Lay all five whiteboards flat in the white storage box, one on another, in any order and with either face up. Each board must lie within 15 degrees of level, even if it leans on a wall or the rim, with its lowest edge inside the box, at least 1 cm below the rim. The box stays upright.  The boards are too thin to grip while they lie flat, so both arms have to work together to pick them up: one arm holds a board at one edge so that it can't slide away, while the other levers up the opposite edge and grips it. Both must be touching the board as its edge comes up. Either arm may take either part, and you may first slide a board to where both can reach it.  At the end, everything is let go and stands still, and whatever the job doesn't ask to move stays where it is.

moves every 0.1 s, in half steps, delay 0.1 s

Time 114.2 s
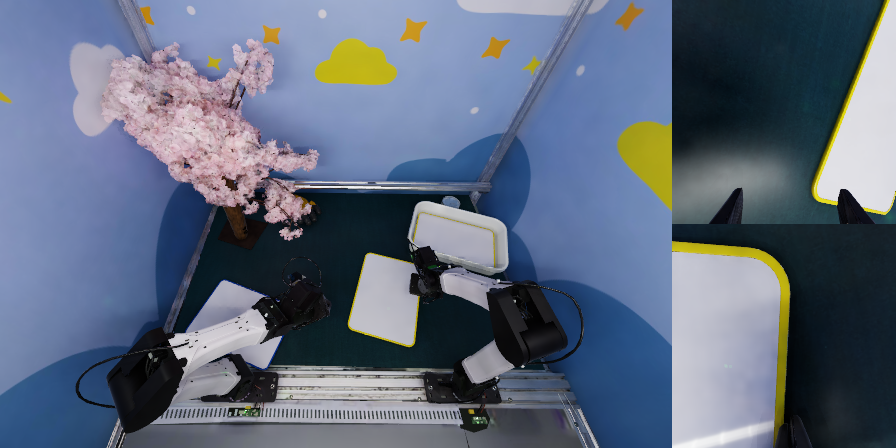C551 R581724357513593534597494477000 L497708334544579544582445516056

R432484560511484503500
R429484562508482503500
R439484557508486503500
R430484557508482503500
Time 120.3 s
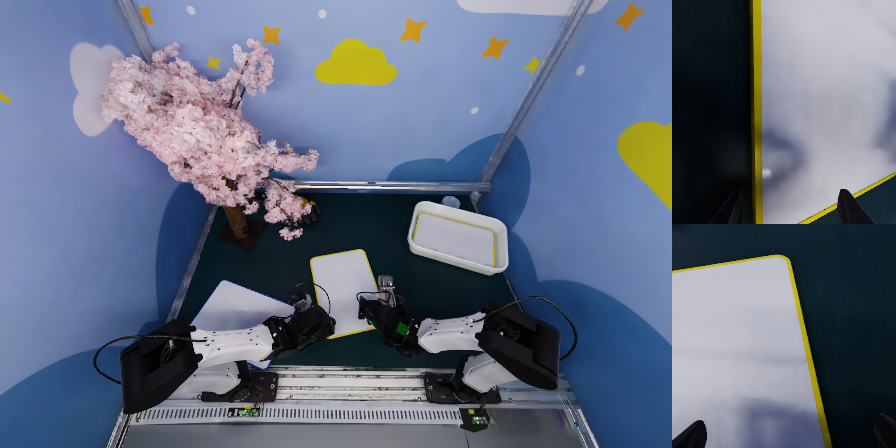C551 R539715344486554583599511509096 L500719324544578545581444517056

R509508479528520519500 L487516493495500507500
R512512485522518516500 L488516490495500507500
R510512493515514512500 L488516490495502507500
R508510503510512511500 L488516490495502507500
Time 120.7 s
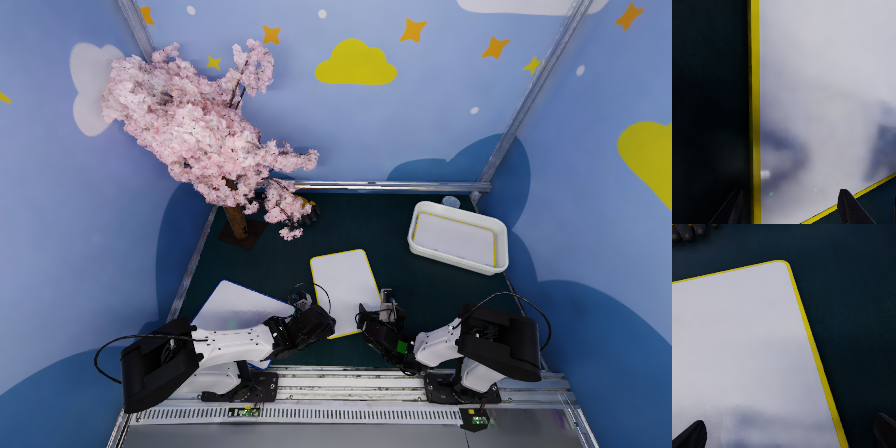C551 R539717340487544589599516506096 L501719325544577545581444517056

R510518502505508506500 L486516491495500507500
R511518499504506503500 L488516490495500507500
R510520497 L488516490495500507500
R510520497501504502500 L486516491495500507500
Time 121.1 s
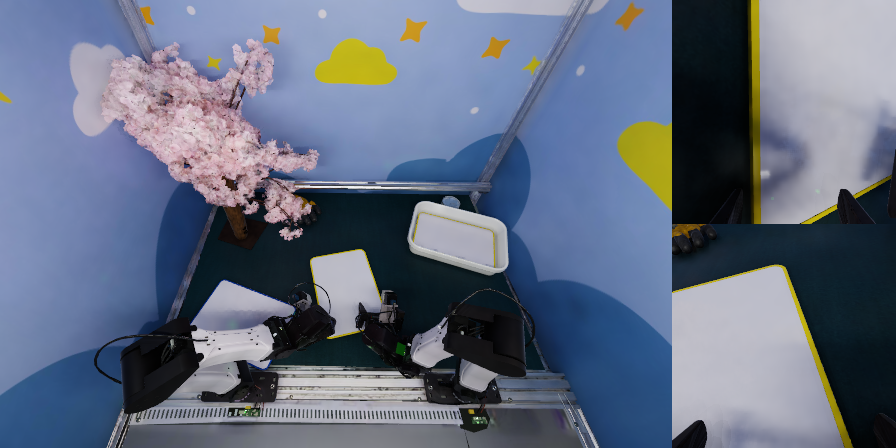C551 R538719341488541591598520504096 L501719325544577545581444517056

R511524494 L486516491495500507500
R511526494499502498500 L486516491495500507500
R511524494 L486516491495502507500
R511518494 L486516491495500507500
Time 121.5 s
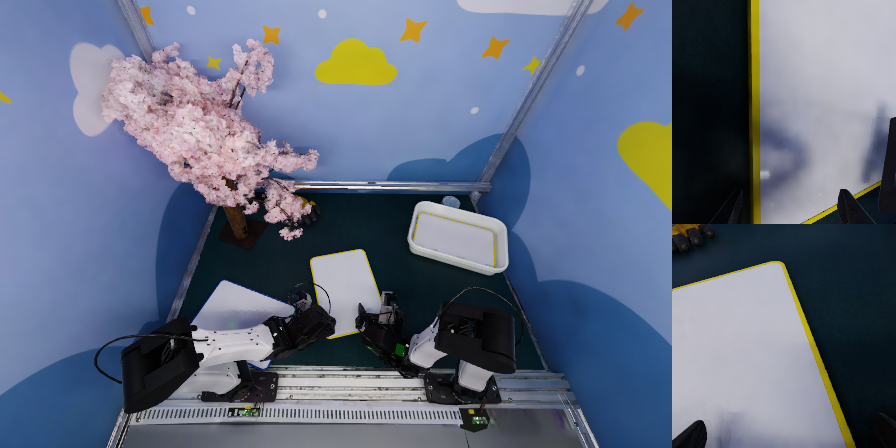C551 R539720341489540591598520503096 L501719325544577545581444517056

R510516493 L486516491495502507500
R510518493 L488516490495502507500
R510518493 L486516491495502507500
R510518493 L488516490495502507500
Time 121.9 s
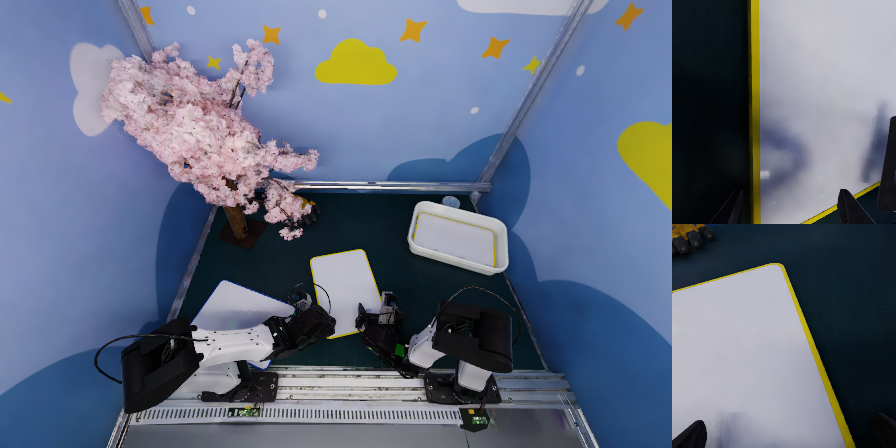C551 R539720341489539591598521503096 L501719325544577545581444517056

R510518493 L488516490495502507500
R507520492494498497500 L488516490495502507500
R507520492494498497500 L488516490495502507500
R507520492493496495500 L488516490495502507500
